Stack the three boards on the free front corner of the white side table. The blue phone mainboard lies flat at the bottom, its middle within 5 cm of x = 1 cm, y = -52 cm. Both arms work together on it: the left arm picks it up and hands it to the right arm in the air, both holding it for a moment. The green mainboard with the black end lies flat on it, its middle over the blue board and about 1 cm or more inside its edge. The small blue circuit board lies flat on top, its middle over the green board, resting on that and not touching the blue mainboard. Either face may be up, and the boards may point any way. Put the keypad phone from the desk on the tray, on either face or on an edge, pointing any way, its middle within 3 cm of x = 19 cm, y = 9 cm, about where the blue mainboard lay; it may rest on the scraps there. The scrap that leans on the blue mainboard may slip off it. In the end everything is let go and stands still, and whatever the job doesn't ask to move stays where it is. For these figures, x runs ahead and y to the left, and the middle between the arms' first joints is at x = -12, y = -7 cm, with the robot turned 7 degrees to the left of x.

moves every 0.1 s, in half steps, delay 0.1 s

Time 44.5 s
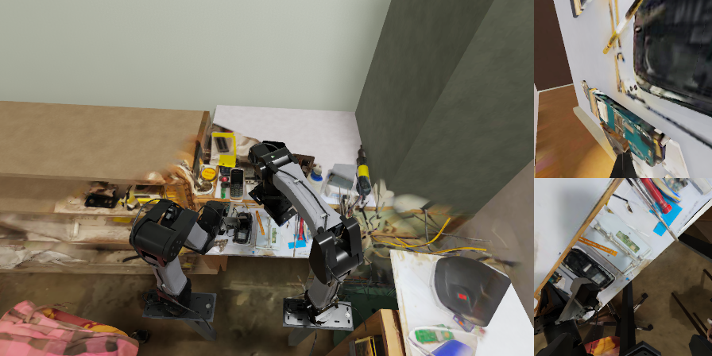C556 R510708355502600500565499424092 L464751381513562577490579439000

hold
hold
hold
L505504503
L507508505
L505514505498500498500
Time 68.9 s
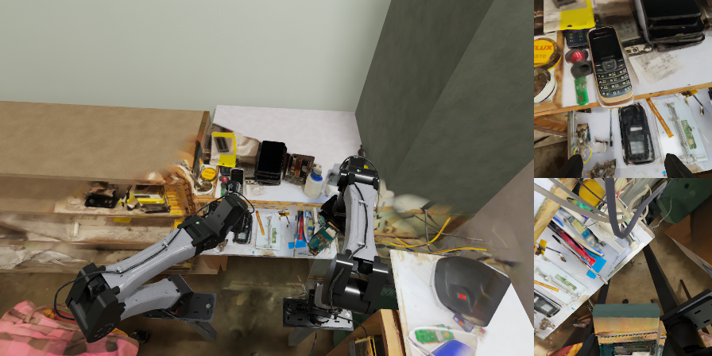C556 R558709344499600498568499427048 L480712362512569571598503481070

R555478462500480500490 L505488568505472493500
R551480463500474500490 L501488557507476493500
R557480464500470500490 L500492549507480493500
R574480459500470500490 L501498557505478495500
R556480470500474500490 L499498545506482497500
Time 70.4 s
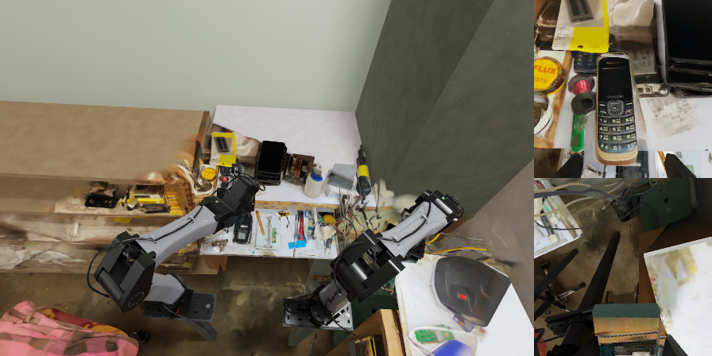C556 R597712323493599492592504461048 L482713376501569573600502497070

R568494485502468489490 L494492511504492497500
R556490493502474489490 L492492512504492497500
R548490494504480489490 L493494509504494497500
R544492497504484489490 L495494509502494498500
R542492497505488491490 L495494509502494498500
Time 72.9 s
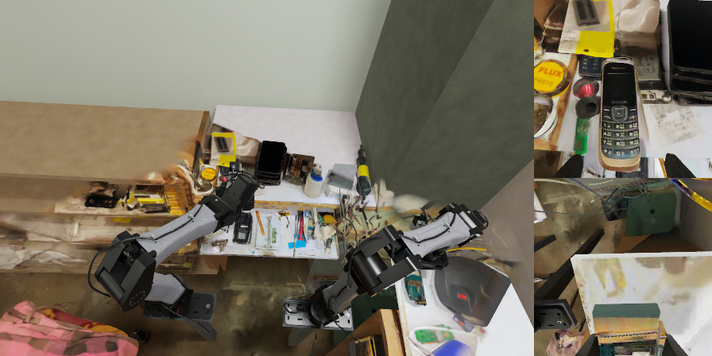C556 R611716318497600493599502483048 L482712377499568574600500501070

R506494501
R506494501
R505494503
R505494503
R505494503
R506494501
R504494501
R505494503
R505494503
R505494503
R504506501504500497490 L498516511500496502500
R505518503506500497490 L496532523500494502500
R503524504 L496542527502492500495
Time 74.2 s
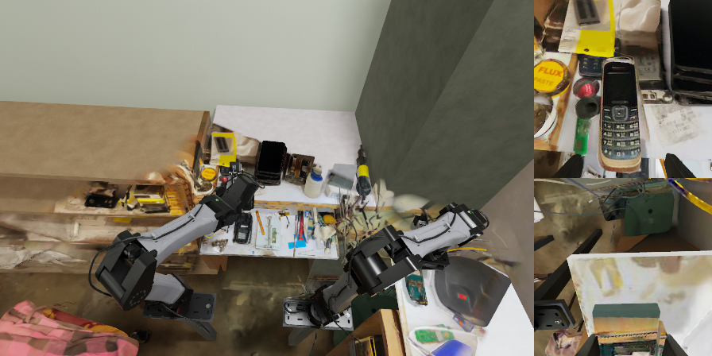C556 R612716318498600493599501483048 L481713378498568573600501502070

R498530498 L496544527504492497495
R494526499 L499540516504496497495
R494522499 L497546509
R494516499 L496538501
R492512499 L497526496
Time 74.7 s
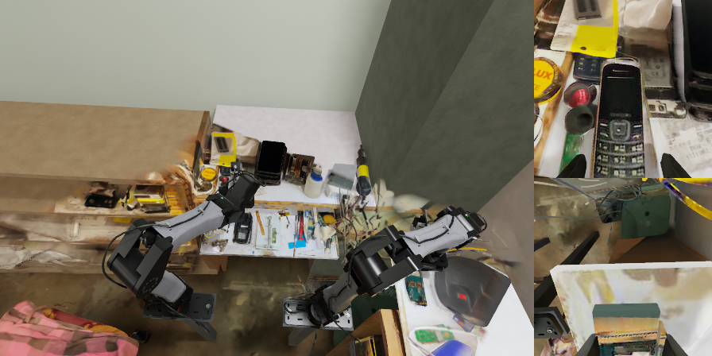C556 R613720319500600493599499484048 L482720383496568574600501505064

R492510499 L495518497
R489510498 L495516495
R489510498503500504516 L493518493498500500492
R488508498503500504516 L492520491498500502492
R488508498503500504512 L492520491498500502484
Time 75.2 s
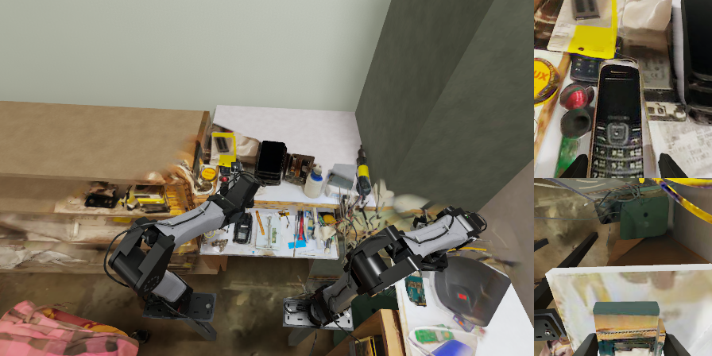C556 R614720319500600494599499484057 L482720383496567574600500505058

R488508498 L494520491498500502484
R488508498 L494520491498500502484
R488508500 L494520489496500503485
R486508500 L494520489496500503492
R486508500 L494520489496500503492
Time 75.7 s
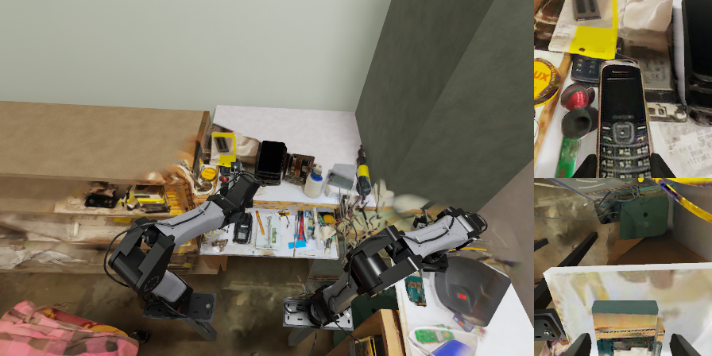C556 R614720318501600494599498484063 L482720384496567575600500506045

R486508500 L494520489496500503492
R486508500 L494520489
R488508500 L494520491
R490504500 L494520489
R478478502503504506500 L496520488494502503490
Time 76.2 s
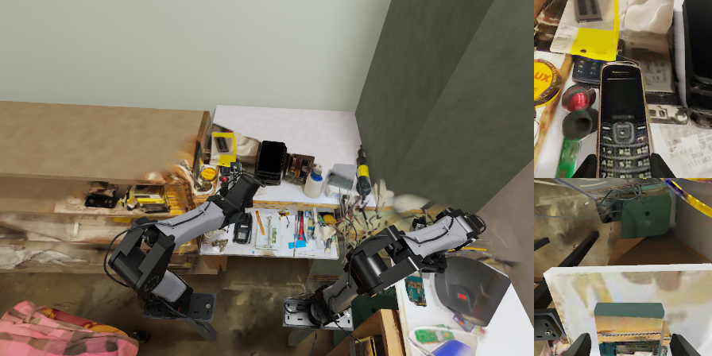C556 R613721318500600493599499484063 L482720384496566575600499506045

R466454502502506512500 L496520487494502503490
R454432514512510508500 L490506477489502506490
R446416529521514503500 L484494466484504511490
R426428545530518497492 L480478453484506511490
R413438559537518492492 L478462443485510509490
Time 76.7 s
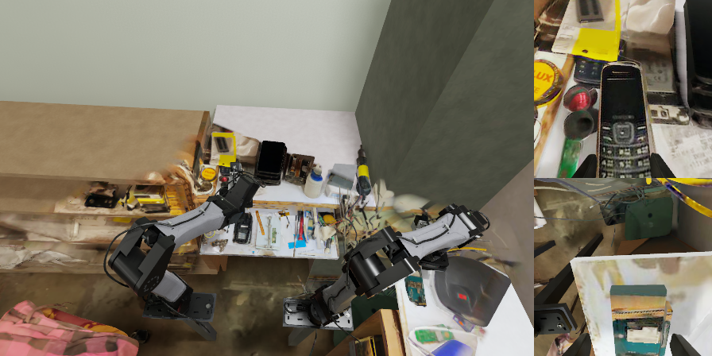C556 R611715320499600497598501481062 L481720383495566575600500507045

R418456554535516492493 L483460446489510506490
R415476547534516498491 L486460438494514501490
R419486548534518498492 L485466425496518499490
R423490549532516499500 L483474422498520498490
R419488550534514496493 L477486413494520499490
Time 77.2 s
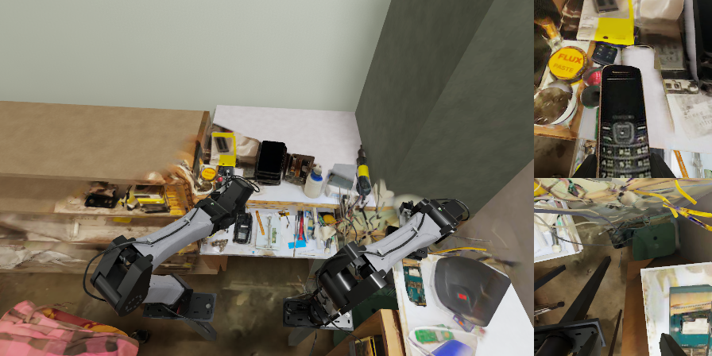C556 R595708327504599513597499476047 L475715373494569572600504505045

R421492550536512494493 L477492411492520499490
R427496547534512496500 L480496414492520499490
R426502545536512494494 L479500410489522498490
R428508544537512490494 L479508408486522498490
R438508539531512493500 L482512418486520498490
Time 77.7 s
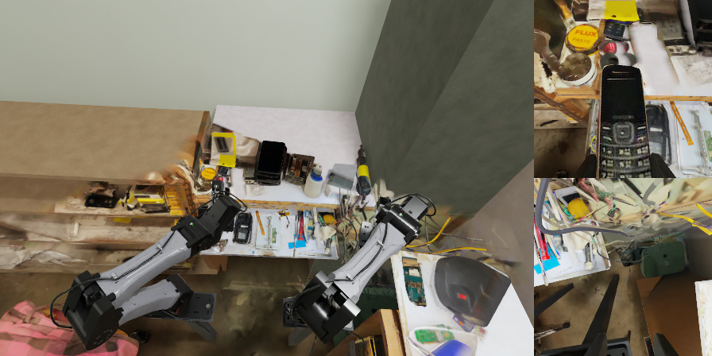C556 R579709333509596528597499474037 L469712359500570572600502497045

R441508538533512492495 L493524434487520496490
R446512541535512492495 L500534449491520493490
R447516537531510493500 L505536459493520493490
R448514539535510492494 L510542476496520490490
R451514545537512492494 L515548493502520489490
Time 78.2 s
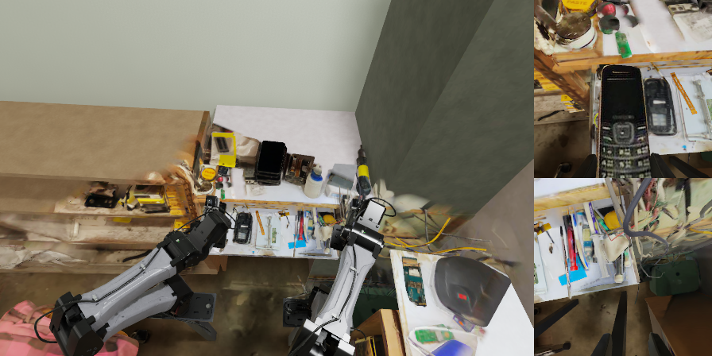C556 R563714338510590541597499478029 L465718349506573568599501490045

R455516544535514492500 L519546503504518489490
R455514548536514494495 L521540519510516488490
R458514554538516496495 L528528534518516485490
R460512553538514498500 L527522540520516485490
R459514556539514502494 L529512552522516486490
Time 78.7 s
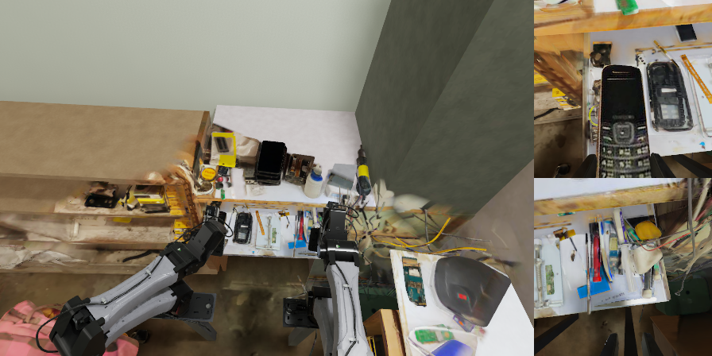C556 R550722343511585552599498483020 L463732349509574567599500487045

R458514562541514503494 L531502564526516486490
R457512560539512504500 L531494566526516487490
R458516562537512506495 L532488570528516487490
R458522566534512507495 L533480576530514487490
R464520561532512507500 L534474571530514487490
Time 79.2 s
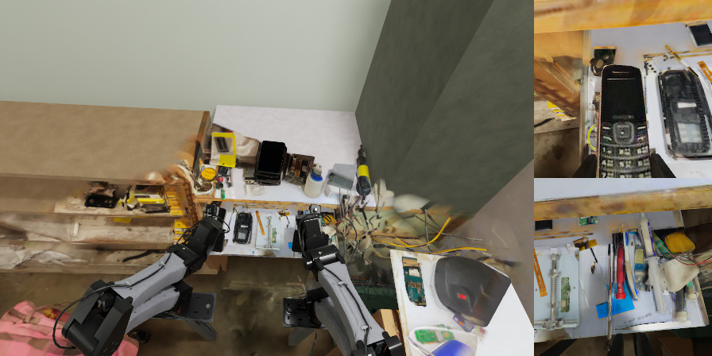C556 R539731349510578562599499486011 L462741357508570571599501487045

R462522561530512509500 L524486561523510490490
R462518561532510509500 L516496548517508493490
R463516557530510509500 L509504541512506496490
R473500547528510510500 L513496528511508494490
R482496536524508508495 L518482523513510492490
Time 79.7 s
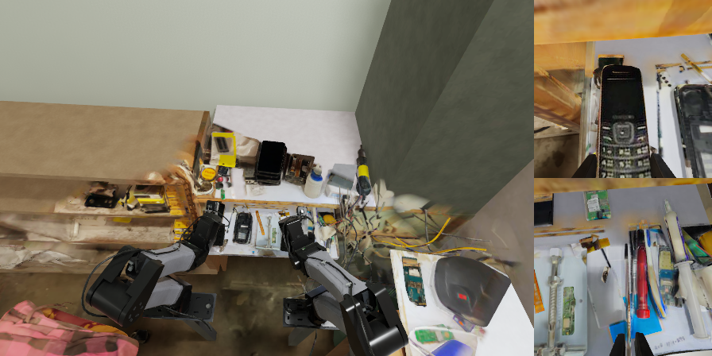C556 R532742354511576564599498486010 L460747363505569572599503490045

R486498527519506507495 L524472520513512492490
R488510514511504504500 L523476516511512492490
R491512510507504503500 L520478513509512494490
R491506510509504503500 L520480513509510494490
R491506510509504503500 L520480513509510494490
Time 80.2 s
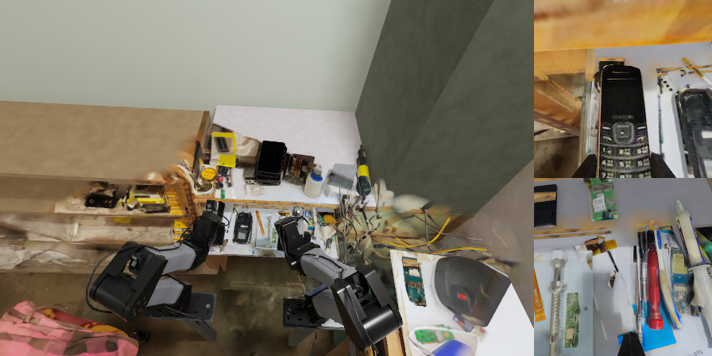C556 R530746356510575565599498487000 L461746365506568573599502490045

R491506508508504501500 L520480513509510494490
R493508507506504501500 L518480511507510495490
R495506507506504501500 L518482511507510495490
R497500509509504503500 L518482511507510495490
R498496511511504504500 L518482511507510495490
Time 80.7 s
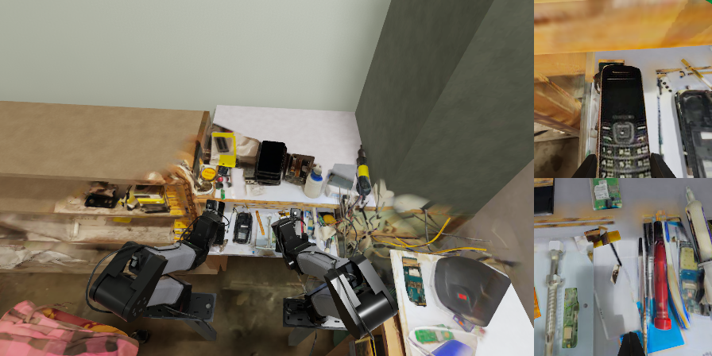C556 R529749355510577563599496488000 L461746365506568573599502490045

R497494509511504504500 L518482511507510495490
R497494509511504504500 L518482511507510495490
R499494508509504503500 L518482511507510495490
R499494506509504503500 L514484510508506497490
R499494506509504503500 L510486509506504497490
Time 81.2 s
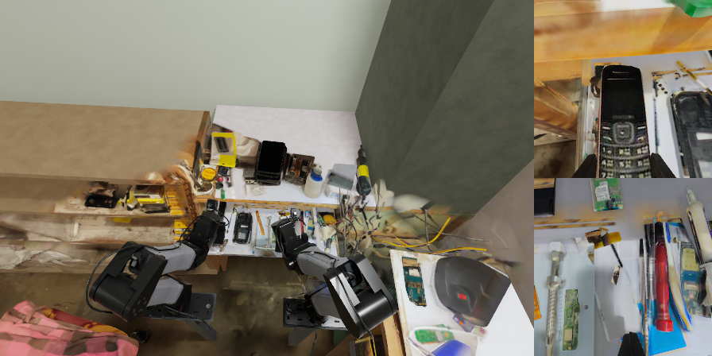C556 R529749356510576564599497488000 L462746365509567574599501487045

R499492506509504503500 L507488507
R499494506509506503500 L507490505
R499494506509506503500 L507490505
R499494506509506503500 L505490505
R499492508509506503500 L505490505
R499492508509506503500 L505490505
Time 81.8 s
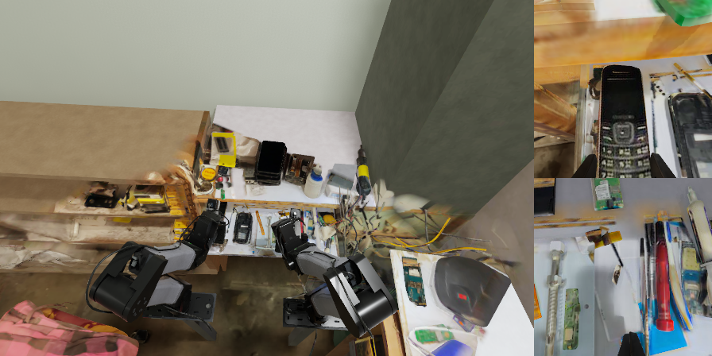C556 R529749356510576564599497488000 L462745366509566574599501486045

R501494506509504503500 L505490505
R501494506507504503500 L505490505
R501494506507504503500 L505490505
R501494506506504501500 L505490505
R501494506506504501500 L505490505
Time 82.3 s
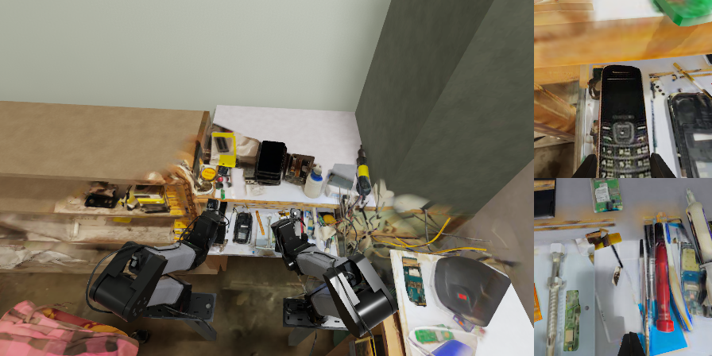C556 R529749356510576564599497487000 L462745366510566574599501486045

R501494506507504503500 L505490505
R499494506507504503500 L505490505
R499494506507504503500 L505490505
R499494506507504503500 L505490505
R499494506507502503500 L505490505
R499494506506502501500 L505492505
R501496504 L505492503
R501496504 L503494504
R500496502 L503494504
R500496502 L503494504
R501492508507492491500 L510494512508498497490
R502488512507484481500 L516492522511494494490
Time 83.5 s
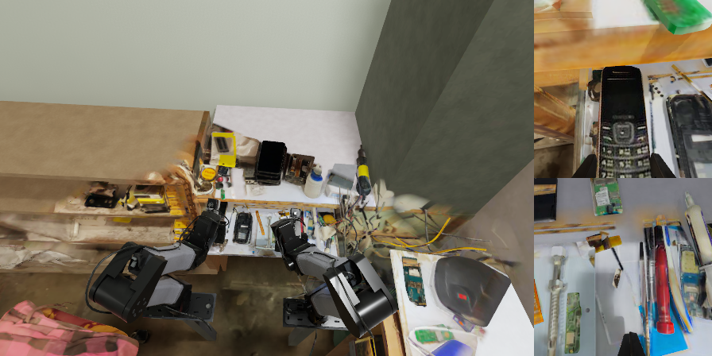C556 R529748356510575565599497487000 L462745366510565575599501486046

R502488514507474470500 L524504520509494494490
R500490514506466464500 L525516514505494495490
R500490514506464461500 L520516513504496497490
R500492512505462459500 L516514513506496497490
R498492511503462459500 L510514512504496499490
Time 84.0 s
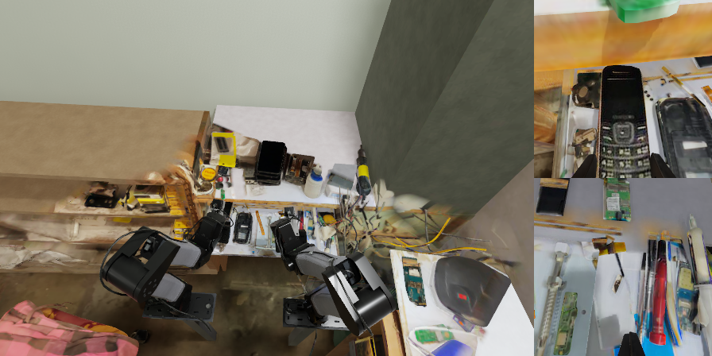C556 R529747358512572568598482502000 L467747367513564576599499484046

R498492511503462459500 L508518509
R498492511503460459500 L499516504500494502490
R498490512503460459500 L496516499496494503490
R498492511503460459500 L493510497496494503490
R498492511504460461500 L493510497498494502490
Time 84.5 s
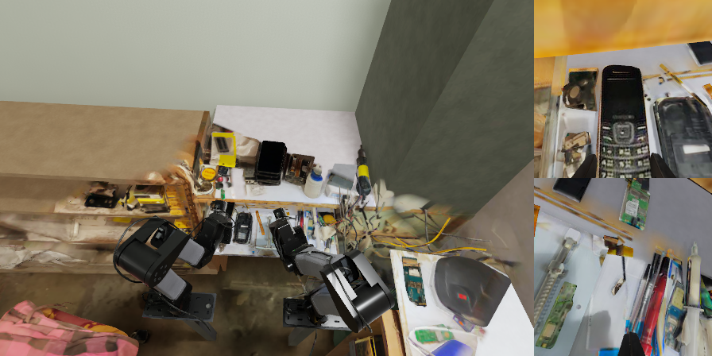C556 R528747359512570571589461523000 L468750368514564576598499483046

R496492511506460461500 L494510499498494502514
R496492511506460461500 L494510499498494502512
R494490513506460461500 L493510497496494503509
R494490513506460461500 L491514495494494503500
R492490513506460461500 L491516493495494505500
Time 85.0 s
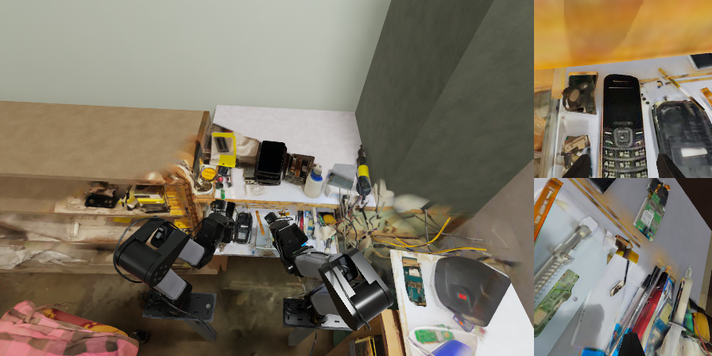C556 R528746360511567573570443542000 L468749369514563576598499483057

R494490511504460463500 L491516493495494505500
R492490512504460463500 L489498484495494505500
R492490513506460463500 L486480474495492505500
R489486518508460464500 L477458459491494506500
R488484522511460466500 L465452447485492507500
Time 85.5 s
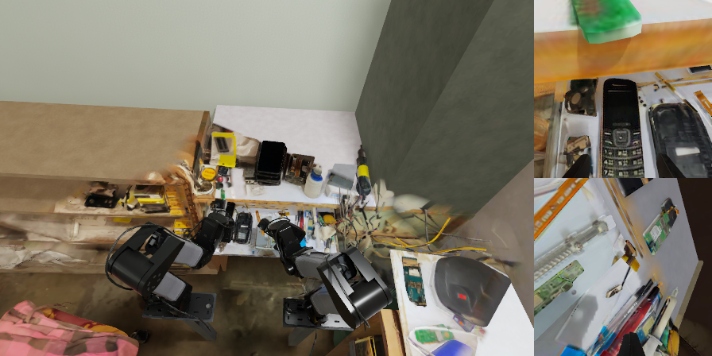C556 R527746362509565576544429555000 L469745368516560578598498482057

R487484520510468476500 L461486448480492512500
R487484529513472480500 L450502441468494515509
R486486537513474482500 L441506437460494517509
R483488543515474483500 L439486437462498514505
R483490554517474483500 L445476440464502512505
